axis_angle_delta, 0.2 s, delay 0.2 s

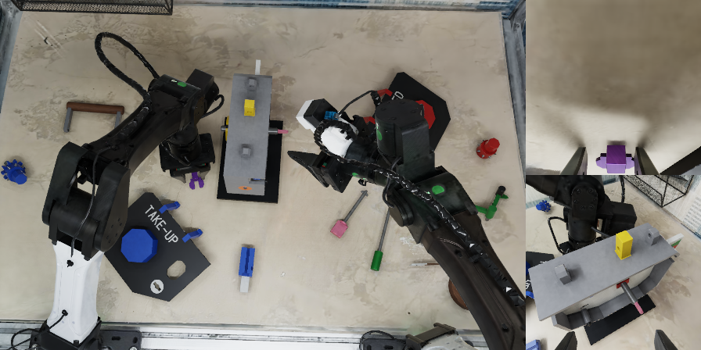R 329 -77 254, 44 73 -52, 86 -50 3, 57. L 341 133 14, -26 -4 -97, 23 -97 -2, 31. Camera 33 -11 1002, 30 0 -95, 3 -100 1

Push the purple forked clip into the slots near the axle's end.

right position: 0.0 0.0 0.0; rotation: 0.16 -0.61 -0.78 0.1; gripper: 5.8
left position: 0.3 -0.2 0.5; rotation: -0.31 -0.94 0.15 1.7; gripper: 3.2
